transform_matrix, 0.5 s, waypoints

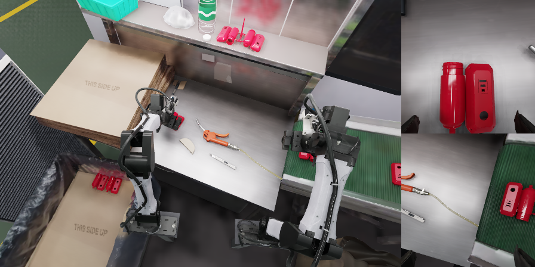R 276 -277 319, 52 -1 -86, -2 -100 0, 92. L 497 227 64, 55 -22 -80, -38 -93 0, 91. Camera -106 35 962, 51 4 -86, 9 -100 2
right matrix: 0.856 -0.022 0.516 0.276 -0.020 -1.000 -0.010 -0.277 0.517 -0.001 -0.856 0.319; gripper: 0.092
left matrix: 0.743 -0.376 0.554 0.497 -0.303 -0.927 -0.222 0.227 0.596 -0.003 -0.803 0.064; gripper: 0.091

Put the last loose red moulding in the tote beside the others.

right matrix: 0.857 -0.021 0.516 0.276 -0.019 -1.000 -0.010 -0.277 0.516 -0.001 -0.857 0.319
left matrix: 0.768 -0.357 0.531 0.500 -0.291 -0.934 -0.206 0.226 0.570 0.003 -0.822 0.024
